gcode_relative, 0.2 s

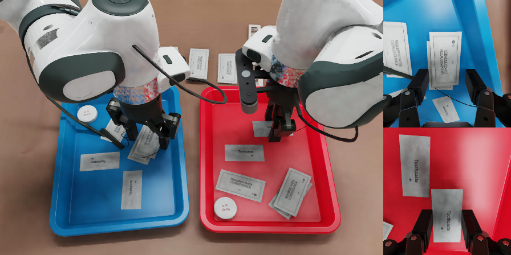R 394 -172 36, -1 0 -100, 100 5 -1, 38. L 368 91 32, -1 1 -100, -29 -96 -1, 56. Camera -3 -5 702, 51 1 -86, 0 -100 -1

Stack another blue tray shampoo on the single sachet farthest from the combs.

T1 G91 G1 X0.2 Y-0.1 Z-2.8 A0.0 B0.0 C0.0 S28.9
T2 G91 G1 X-1.7 Y0.0 Z-4.0 A0.2 B0.1 C0.5 S55.9
